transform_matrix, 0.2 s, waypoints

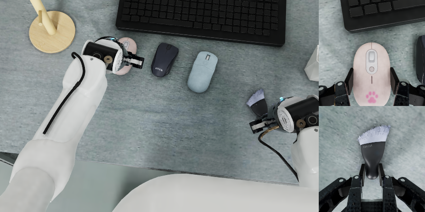R 373 -216 13, 18 9 -98, 45 -89 0, 28. L 515 152 17, 42 -9 -90, -21 -98 0, 60. Camera 94 25 981, 29 2 -96, 8 -100 0
right matrix: 0.875 0.448 0.184 0.373 0.438 -0.894 0.092 -0.216 0.206 0.001 -0.979 0.013; gripper: 0.028
left matrix: 0.884 -0.214 0.416 0.515 -0.193 -0.977 -0.092 0.152 0.426 0.001 -0.905 0.017; gripper: 0.060

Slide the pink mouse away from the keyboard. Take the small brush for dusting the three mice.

right matrix: 0.876 0.446 0.185 0.373 0.436 -0.895 0.094 -0.216 0.207 -0.002 -0.978 0.013; gripper: 0.000
left matrix: 0.886 -0.218 0.409 0.515 -0.195 -0.976 -0.098 0.152 0.420 0.007 -0.907 0.016; gripper: 0.019
